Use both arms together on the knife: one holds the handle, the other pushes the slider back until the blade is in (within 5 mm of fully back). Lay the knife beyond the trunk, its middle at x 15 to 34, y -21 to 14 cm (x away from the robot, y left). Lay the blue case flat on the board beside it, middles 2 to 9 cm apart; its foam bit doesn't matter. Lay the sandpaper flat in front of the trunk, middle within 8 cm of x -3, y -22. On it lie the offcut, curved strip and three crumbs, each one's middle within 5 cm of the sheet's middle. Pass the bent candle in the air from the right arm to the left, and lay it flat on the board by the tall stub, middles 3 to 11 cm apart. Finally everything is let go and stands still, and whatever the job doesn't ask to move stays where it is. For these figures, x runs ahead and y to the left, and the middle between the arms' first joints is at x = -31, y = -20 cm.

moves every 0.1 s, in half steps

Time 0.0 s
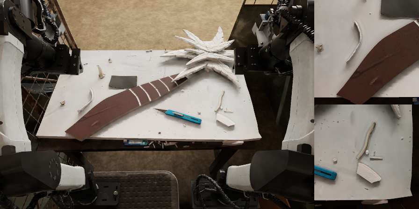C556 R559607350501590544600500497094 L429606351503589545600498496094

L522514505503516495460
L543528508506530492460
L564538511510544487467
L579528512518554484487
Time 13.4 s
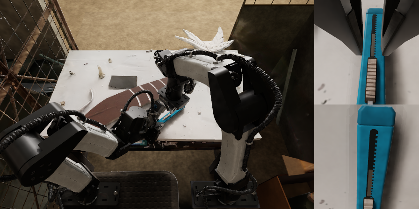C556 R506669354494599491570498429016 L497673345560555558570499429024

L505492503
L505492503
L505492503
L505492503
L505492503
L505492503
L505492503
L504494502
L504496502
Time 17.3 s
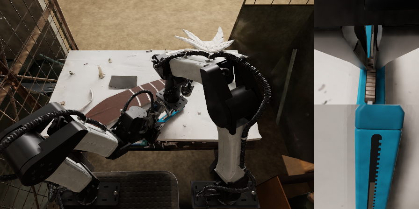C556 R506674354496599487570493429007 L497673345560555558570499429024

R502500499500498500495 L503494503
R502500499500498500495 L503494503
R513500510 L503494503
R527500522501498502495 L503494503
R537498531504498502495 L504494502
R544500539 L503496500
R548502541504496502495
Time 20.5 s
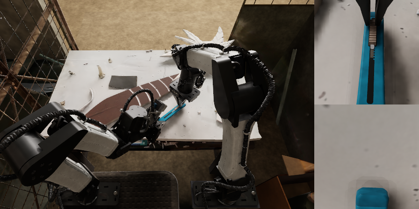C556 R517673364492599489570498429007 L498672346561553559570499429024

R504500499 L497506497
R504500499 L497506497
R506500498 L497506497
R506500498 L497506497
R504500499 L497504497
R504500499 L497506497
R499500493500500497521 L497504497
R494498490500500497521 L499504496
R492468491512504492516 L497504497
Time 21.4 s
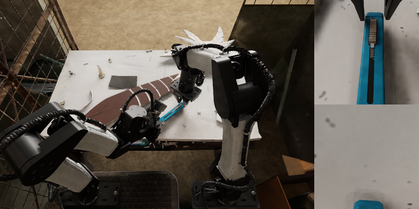C556 R520674366499600493575496434026 L498672346561553559570499429024

R481434487520512493500 L497504497
R477432485518514500500 L499504498
R478416487527516501500 L497504500
R485416486531518500500 L497502500
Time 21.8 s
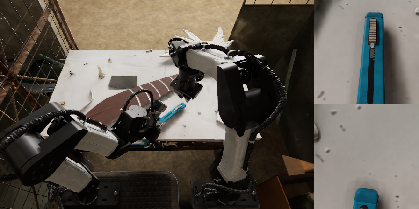C556 R522666367509599507578497437026 L498672346561553558570499428024

R494426481531518500500 L492474499500490503490
R496434483533518501500 L487444498500482503490
R500446484531520502500 L480422498497474503490
R508460482531518505506 L476430521493466504490
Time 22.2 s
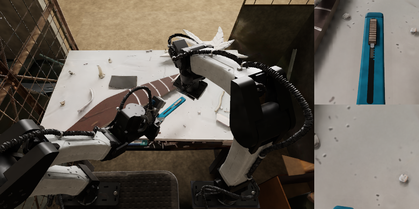C556 R527658365520595523579498439028 L498661346560548564573500432024

R514466483534516505506 L465448546488458508490
R514468485533514508500 L460470552485458510490
R518472490536512508500 L458490565487460509490
R522478492536510508500 L458496580490462506490
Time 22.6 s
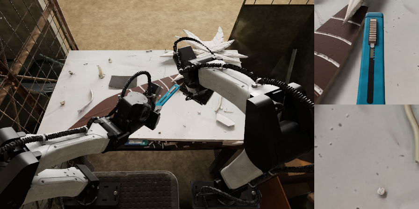C556 R534655362528589536579500439032 L494654353548551571583500444024

R526484491536508508500 L460502592493464504490
R527484495538508510500 L466506595493466504490
R528484499542506512500 L471502596496468501490
R525486502543506510500 L477496599499470498490
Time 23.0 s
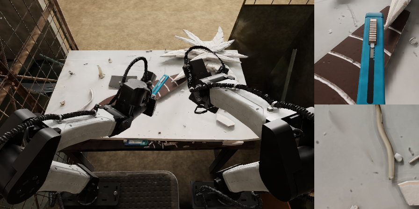C556 R543656358535581548580500440032 L489656366536555575590500457024

R518494506542504512500 L476494602502470499490
R512500511543502513500 L476492605503468497490
R509504513543500513500 L475490606505468496490
R502524517537500518500 L476488607505468496490
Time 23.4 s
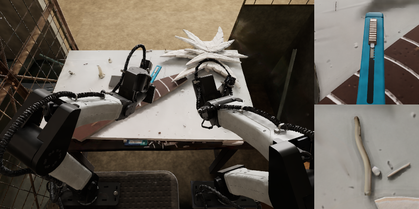C556 R551660355541571557581500442032 L485657380525556579595501469024

R493540522532500525500 L473490607505468496490
R485554526528502529500 L473492604505468496490
R475536529523500530500 L471504601503466497490
R466510531522500531500 L470514600502464499490
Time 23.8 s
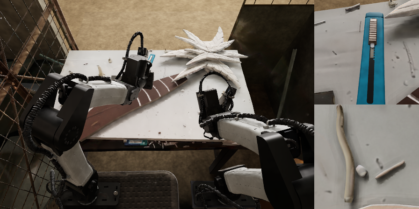C556 R555670354543568559581499442032 L482656393517554582598500480024

R462486535523500533500 L468522598500464500490
R462488527519500534500 L471542586500468500490
R464492520516500534500 L470560573499474498490
R466494519515500532500 L477554546499480498490
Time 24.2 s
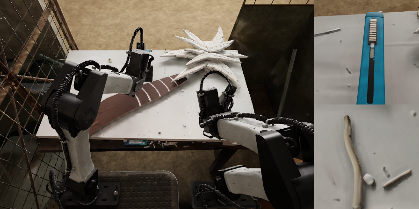C556 R555669356543566562582502442032 L479661406507555583600501492024

R466496516512500532500 L485558534502486499490
R468498512510500531500 L492554531506488498490
R472500508509502526500 L495548528507490496490
R478498508507502520500 L491546521503490497490
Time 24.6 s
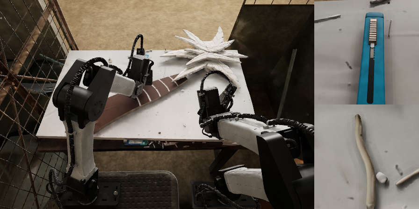C556 R552668358537567565581511442032 L478671409504556583600501494024

R485500505505502515500 L490528516503490497490
R490500503502500509500 L490518513503492497490
R494498502 L491518511502492499514
L489522509500492500513
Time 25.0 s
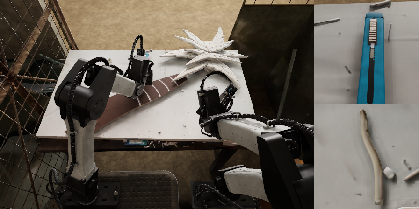C556 R550669358533568565580517442032 L478671410505553584600500494030

L490522506498492501512
L488522505496492501500
L490510498489506509500
L490494495486518517500
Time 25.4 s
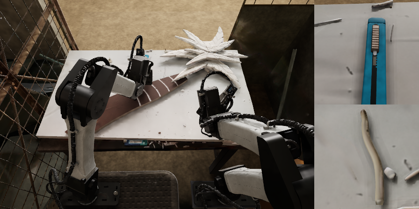C556 R550669358533568566580517442032 L478671410504553585600500495036

L494482490480532525500
L502464487477542528500
L510448487478548527500
L511448482477550528500
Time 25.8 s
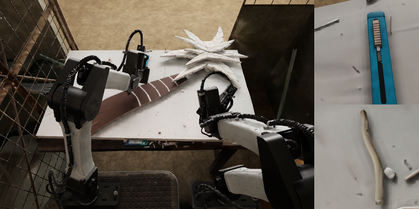C556 R550668358533568566580517442032 L475668410509562578597512479036

L506462476472552529500
L502472472471552530500
L498476470471554530500
L495476467469554529500
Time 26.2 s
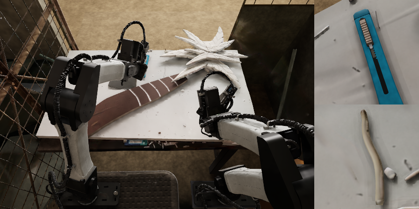C556 R550668358533568566580517442032 L474665409515570570589521460036

L494474466469554529540
L492476462471554528540
L487484461469554529539
L482492457467554529519
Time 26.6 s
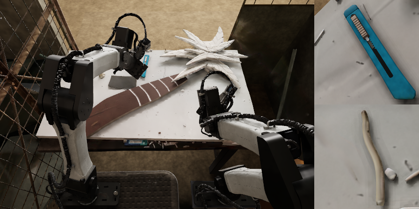C556 R550668358533568566580517442032 L471659408518579558572529437088

L479498457467554529510
L476512457464554528500
L474532451458554531500
L471542448455554531500
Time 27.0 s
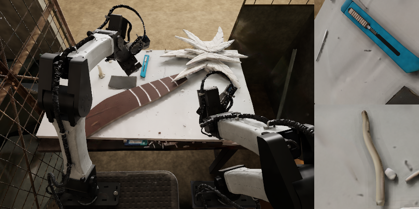C556 R550668358533568566580517442032 L466655408518586548552534421093

L470540447454554529500
L467532446455552528500
L466528448455552528500
L465528443455552528500
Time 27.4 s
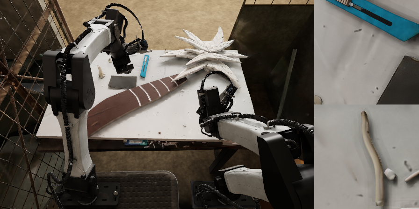C556 R550668358533568566580517442032 L461655407514592536531531410093

L463532442457552529500
L462536440455550531500
L469534442461538525500
L474538446464528520500
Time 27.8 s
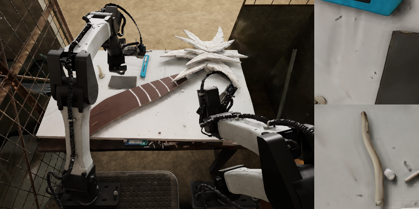C556 R550668358534568566580517442032 L456656406508597524505524403093

L480538446468520515500
L481538456471516512500
L482538460474514512500
L480536462474512512500
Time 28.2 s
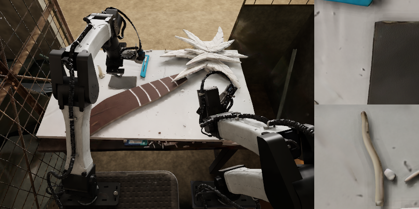C556 R550668358534568566580517442032 L455659404505598519497520402093

L482536463475512511500
L484532463475508508500
L487526464477506507500
L490522464478504505500
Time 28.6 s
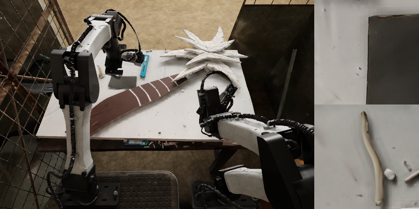C556 R550668358534568566580517442032 L454661404503598518493518402093

L491520465478502505500
L493520464478502505500
L493520464478502505500
L494518466480502504500
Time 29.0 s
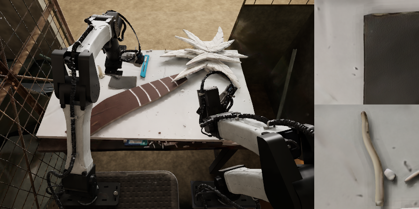C556 R550668358534568566580517442032 L453662403502599516493516402093

L494512468483502502500
L498506476489500502500
L498500483493500501500
L498500491
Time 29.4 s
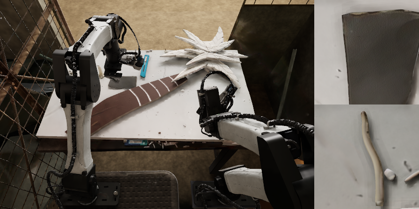C556 R550668358534568566580517442032 L453663400501600509492509401093

L499500496
hold
hold
hold
R508512506490500495494 L506526500494502500500
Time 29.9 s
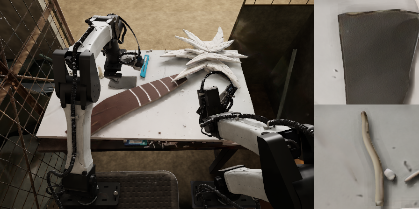C556 R550668358534568566580517442032 L452663399501600508492508401093

R517522514484500490494 L511552501489506502500
R524536519477498485500 L514568501486506502500
R529548515472498482500 L516570497486504502500
R523548509473496487500 L510550497490502501500
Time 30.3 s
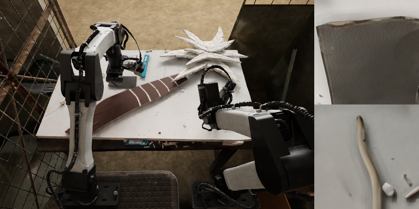C556 R553671362537570561580509441027 L452672399500600502491502400093

R516542507478496490500 L511530501494502500500
R510536499482498492500 L511522504
R505536493483498496500 L511522504497502500500
R503532492486498496500 L511522501
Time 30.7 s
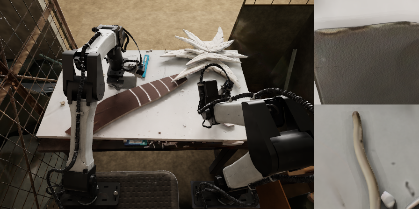C556 R555675363539573556581501441027 L452676399500600499491499400093

R503532492487498498500 L511522501497502500500
R505528490487500498500 L511518501
R503524492490500498500 L511518501
R502518493492500499474 L510518499497502500466
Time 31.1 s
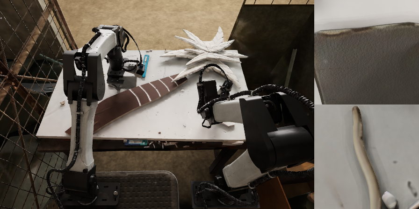C556 R555676363540574554581499442018 L453676400500600499491499400085

R503518492492500499474 L510518499497502500466
R505518490492500499491 L510518497497502500481
R504520489492500499493 L509518495496502501490
R504518489492500499493 L509518495496502501490
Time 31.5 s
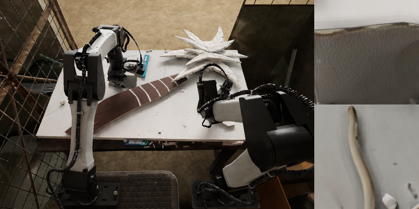C556 R555676364540574554581499442008 L453676400499600499491499400069

R502518487492500499493 L509518495496502498490
R501506489493488501493 L508486493496492498490
R500494487493478501493 L508456493496482498490
R497484487494470502493 L509432492496476498490
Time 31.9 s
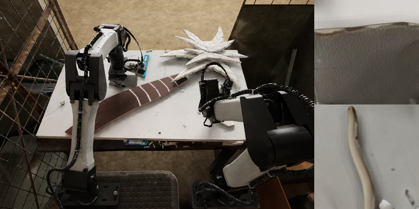C556 R556676364540574554582497443008 L453676400499600498492498400069

R491468487497458503493 L520404477497464497490
R484452490498450504493 L530386461500454497490
R479448491500446503493 L546404440499452498490
R475454492498448504493 L559412431503452497490
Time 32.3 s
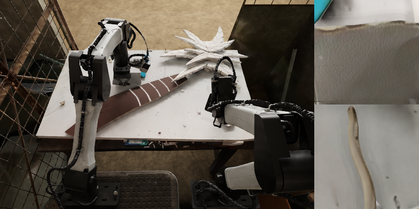C556 R557669364529575560592497461008 L459670396498600494510494401069

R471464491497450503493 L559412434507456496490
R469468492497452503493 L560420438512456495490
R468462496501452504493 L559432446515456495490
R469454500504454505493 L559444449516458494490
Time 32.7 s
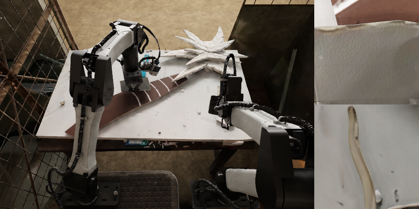C556 R556667361517578561598495479008 L469666384496599490525492404069

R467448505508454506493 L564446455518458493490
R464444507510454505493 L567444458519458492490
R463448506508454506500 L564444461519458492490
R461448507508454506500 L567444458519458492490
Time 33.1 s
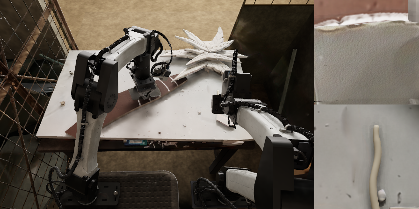C556 R555662361506578562600496496000 L480666375495599491539494408069

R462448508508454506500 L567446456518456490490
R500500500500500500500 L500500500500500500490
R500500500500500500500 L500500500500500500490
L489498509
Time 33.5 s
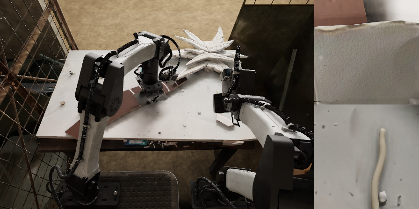C556 R554661361502579561600495503000 L485668371493599490543493410069

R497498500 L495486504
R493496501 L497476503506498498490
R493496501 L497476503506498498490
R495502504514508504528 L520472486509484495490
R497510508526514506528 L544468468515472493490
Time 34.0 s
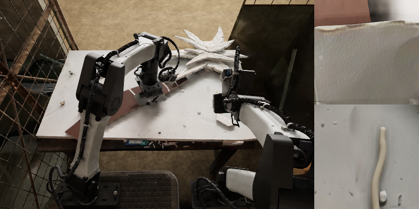C556 R555663361502579561600496502019 L485669370493599488545493411069

R500514513538522507519 L563464451519460492490
R504500526549526505500 L576452451524454488490
R505478543559528505500 L577448463528448484490
R506468550565530505500 L569456470530444482490
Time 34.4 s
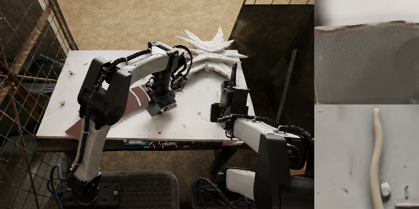C556 R555671359509572569600497491028 L496669359494600493558498419069

R509470550563530506500 L550486481524454485490
R508474546563532506500 L536510493520466486490
R507460542553524507500 L522512510517478486490
R507444539546516505500 L514502520515484487490
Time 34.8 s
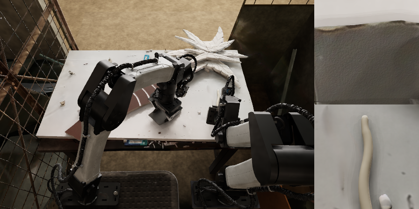C556 R556675362517560578598500479028 L501674355495600496568500427069

R503440531536510506500 L512488524515488487490
R501452523528506505500 L510482521514492488490
R498468513520504504500 L506480516511494491517
R497474508517504504500 L503478513509494492517
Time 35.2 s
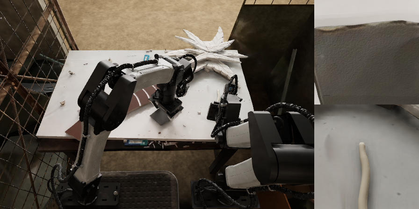C556 R557670365519552583597503476028 L502675356497600498570501428079

R497480505513502502500 L503474513509494492513
R497484505510500502500 L503470513509494492500
R498488504506500500500 L505450512514504480500
R498492501 L503432510518512469500
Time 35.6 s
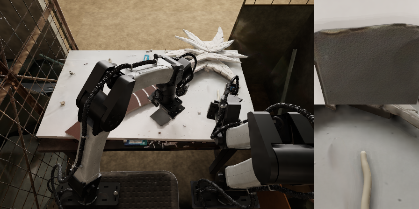C556 R557668365519549585597505476028 L502674356498600499570501429085

L499420511522520461500
L500416521523526454500
L497430527524530451460
L492442528524534451460
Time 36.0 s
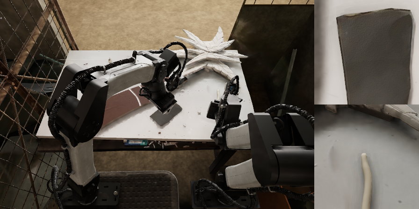C556 R557667366519548586597505476028 L498664357518598508564495423057

L485450531524536451478
R499504498 L483450536525536449500
R499504498 L481448540530538448500
R499504498 L483446538531540447500
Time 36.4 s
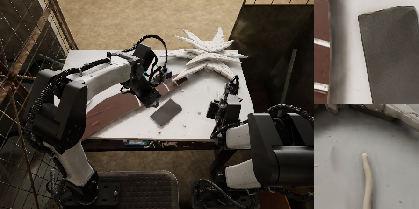C556 R556667366519548586597505476028 L490661361537592511554489416046

R502504499 L482444537533542446500
R502504499 L483444536533542446500
R502504499 L480442533534542447500
R502504499 L481440530535542446500
